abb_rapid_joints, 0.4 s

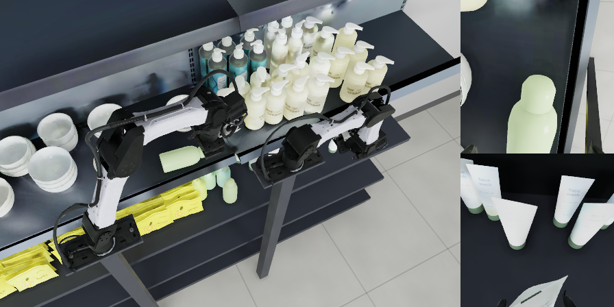R joints -84 187 103 4 -55 -83, 178 -696 -312, 83 -3 -56, 2 -100 8, 35. L joints -79 118 101 -72 -16 10, 129 -71 109, 29 3 -96, -96 -3 -29, 75. Camera -516 156 1116, 48 -23 -84, -43 -90 0
T_ROB_R: MoveAbsJ [-84.0,186.6,103.0,3.6,-54.7,-82.6], vmax, fine, tool0;
T_ROB_R: g_MoveTo 35.2;
T_ROB_L: MoveAbsJ [-78.5,117.8,100.6,-71.9,-16.2,10.3], vmax, fine, tool0;
T_ROB_L: g_MoveTo 74.9;

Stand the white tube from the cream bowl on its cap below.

T_ROB_R: MoveAbsJ [-80.0,197.3,113.8,6.2,-58.4,-73.6], vmax, fine, tool0;
T_ROB_R: g_MoveTo 0.0;
T_ROB_L: MoveAbsJ [-74.4,122.3,106.2,-74.8,-12.9,21.1], vmax, fine, tool0;
T_ROB_L: g_MoveTo 73.6;
